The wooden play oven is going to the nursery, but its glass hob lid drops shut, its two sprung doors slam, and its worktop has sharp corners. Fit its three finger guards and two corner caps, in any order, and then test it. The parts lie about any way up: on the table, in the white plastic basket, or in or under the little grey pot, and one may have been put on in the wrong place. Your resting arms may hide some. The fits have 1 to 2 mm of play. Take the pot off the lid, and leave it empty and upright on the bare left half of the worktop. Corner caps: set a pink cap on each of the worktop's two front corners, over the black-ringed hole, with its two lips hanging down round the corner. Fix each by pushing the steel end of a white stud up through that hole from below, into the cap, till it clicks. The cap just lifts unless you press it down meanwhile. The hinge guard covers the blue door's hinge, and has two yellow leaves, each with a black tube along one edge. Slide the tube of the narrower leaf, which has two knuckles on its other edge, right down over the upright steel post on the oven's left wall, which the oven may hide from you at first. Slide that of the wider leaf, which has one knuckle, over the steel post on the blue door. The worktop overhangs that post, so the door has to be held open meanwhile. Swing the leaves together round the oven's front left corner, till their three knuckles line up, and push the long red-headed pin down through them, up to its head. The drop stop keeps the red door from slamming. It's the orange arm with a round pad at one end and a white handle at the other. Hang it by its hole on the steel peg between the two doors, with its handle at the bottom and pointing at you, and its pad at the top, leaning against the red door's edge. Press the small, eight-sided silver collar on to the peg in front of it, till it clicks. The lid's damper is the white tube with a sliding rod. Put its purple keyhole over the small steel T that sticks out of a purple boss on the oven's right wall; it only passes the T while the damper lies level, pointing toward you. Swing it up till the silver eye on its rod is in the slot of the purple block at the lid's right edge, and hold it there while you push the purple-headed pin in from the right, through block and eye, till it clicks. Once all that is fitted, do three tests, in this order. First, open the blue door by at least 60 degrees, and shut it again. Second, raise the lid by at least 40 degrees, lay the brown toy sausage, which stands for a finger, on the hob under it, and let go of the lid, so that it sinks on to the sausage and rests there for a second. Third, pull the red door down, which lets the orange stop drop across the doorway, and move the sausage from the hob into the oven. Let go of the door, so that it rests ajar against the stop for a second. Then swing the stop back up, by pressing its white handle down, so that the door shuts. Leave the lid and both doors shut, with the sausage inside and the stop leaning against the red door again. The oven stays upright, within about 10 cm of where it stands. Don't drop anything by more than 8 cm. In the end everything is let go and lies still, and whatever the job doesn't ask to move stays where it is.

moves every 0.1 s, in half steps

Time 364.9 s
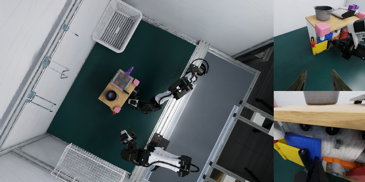C588 R478818248405520525527505596000 L478799202460543581590503543050

R520548519507502493500
R523552525507502490500
R523554525508502489500
R526556525510502487500
R527558529510504484500
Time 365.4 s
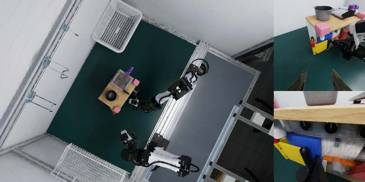C588 R478819247404518523525507597000 L478799202460543581590503543050

R527558532511504483500
R526558534511506483500
R525558532512506481500
R525558532512508481500
R525558532514508480500
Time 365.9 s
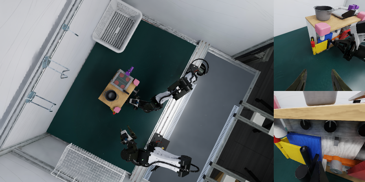C588 R479819247404517522524508597000 L478799202460543581590503543050

R525558532514508480500
R522552529514508483500
R510528521508506491500
R500500514501506501500
R497486506497504506500
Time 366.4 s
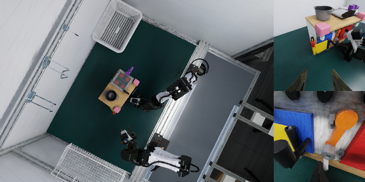C588 R482828251407526525526498597000 L478799202460543581590503543050

R497482503497504506500
R497484503497504506500
R497484503497504506500
R497484503497502506500
R497484503497502506500
R497484503497502506500
R497486503
R497488503
